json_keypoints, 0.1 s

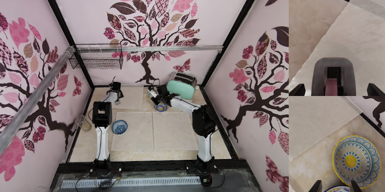R 490 -28 128, 61 37 -70, 67 -71 21, 37. L 583 318 48, 57 28 -77, 45 -89 2, 81. Camera -126 69 880, 65 -2 -76, -3 -100 1
{"right": {"points": [416.3, -72.9, 212.2, 470.6, -8.1, 122.4, 508.9, -48.7, 134.5]}, "left": {"points": [514.0, 285.2, 140.3, 605.5, 273.2, 48.4, 559.6, 363.6, 46.9]}}

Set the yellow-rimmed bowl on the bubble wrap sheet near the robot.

{"right": {"points": [418.0, -72.6, 204.4, 470.6, -7.3, 113.9, 509.5, -47.3, 125.6]}, "left": {"points": [511.5, 285.2, 128.3, 598.6, 272.9, 31.9, 552.2, 364.3, 32.8]}}
